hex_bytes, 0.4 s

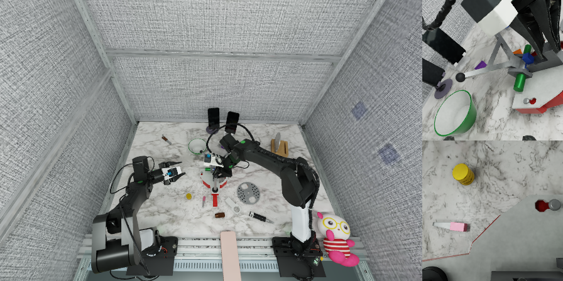R 39 786 393, -57 80 -20, 1 25 97, 16. L -123 724 398, 82 27 50, 30 54 -79, 48. Camera 882, 2 79 62, 100 -2 0

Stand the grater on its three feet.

8588217B58C38699FFFFF9F78767E386E857A1D841
